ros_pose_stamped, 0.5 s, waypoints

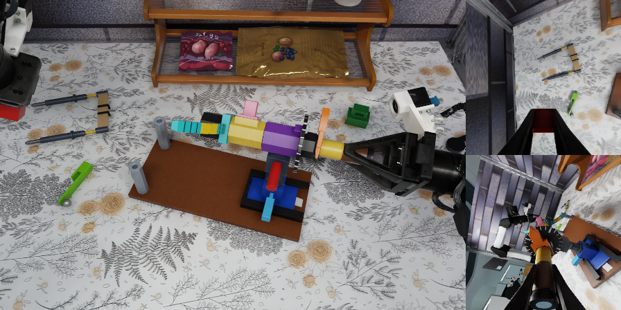R 275 -174 173, 28 96 -2, 31 -11 -94, 24. L 374 321 204, 47 29 -83, -5 -94 -35, 30. Camera -30 4 590, 59 -2 -81, -2 -100 1
right_pose: {position: {x: 0.2749, y: -0.1737, z: 0.1734}, orientation: {x: -0.716, y: -0.017, z: -0.212, w: 0.665}}
right_gripper: {position: 0.0239}
left_pose: {position: {x: 0.3744, y: 0.3208, z: 0.2040}, orientation: {x: -0.955, y: 0.066, z: -0.235, w: 0.167}}
left_gripper: {position: 0.0298}

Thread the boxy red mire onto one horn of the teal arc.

right_pose: {position: {x: 0.2749, y: -0.1738, z: 0.1736}, orientation: {x: -0.716, y: -0.017, z: -0.213, w: 0.665}}
right_gripper: {position: 0.0000}
left_pose: {position: {x: 0.3788, y: 0.3145, z: 0.1985}, orientation: {x: -0.955, y: 0.080, z: -0.239, w: 0.158}}
left_gripper: {position: 0.0000}
